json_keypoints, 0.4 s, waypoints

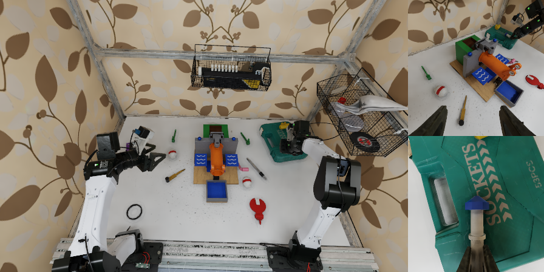R 473 -360 75, 50 -4 -86, -10 -99 -1, 13. L 292 230 274, 61 -66 -45, -68 -72 13, 65. Camera -128 51 879, 64 1 -77, 3 -100 1
{"right": {"points": [412.3, -354.4, 178.8, 474.6, -343.1, 75.5, 471.2, -376.1, 75.2]}, "left": {"points": [219.1, 309.1, 327.3, 263.4, 199.8, 279.4, 321.0, 261.1, 268.1]}}

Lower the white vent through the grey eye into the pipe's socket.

{"right": {"points": [354.8, -295.7, 281.2, 419.2, -244.7, 193.1, 426.0, -263.2, 189.6]}, "left": {"points": [245.0, 200.8, 362.6, 287.9, 89.1, 322.4, 331.0, 144.6, 289.3]}}
